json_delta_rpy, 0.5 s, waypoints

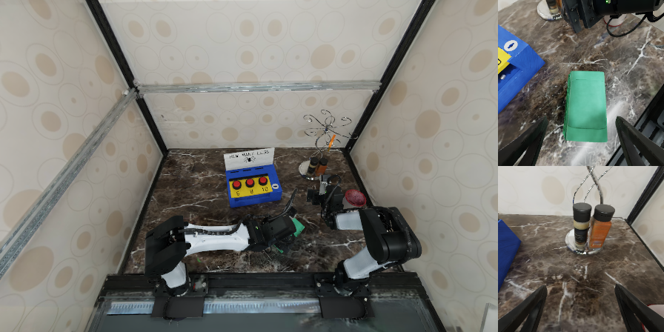R 391 -292 88, 89 -4 -45, -2 -100 4, 93. L 174 -89 126, 47 -47 -75, -72 -70 -1, 93. Camera -135 40 883, 65 1 -76, 0 -100 -1

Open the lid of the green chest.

{"left": {"position": {"x": -5.9, "y": -11.1, "z": -0.3}, "rotation": {"roll": 0.1, "pitch": 1.5, "yaw": -1.9}}}
